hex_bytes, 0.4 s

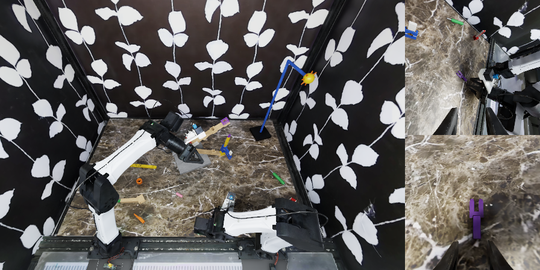R 117 858 263, 22 73 64, 94 2 -34, 34. L -6 643 399, 79 56 -23, 23 -63 -74, 33. Camera 892, 1 77 64, 100 -1 0

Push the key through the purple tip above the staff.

80E8488BA7DD80C807A11800800800800800800A38
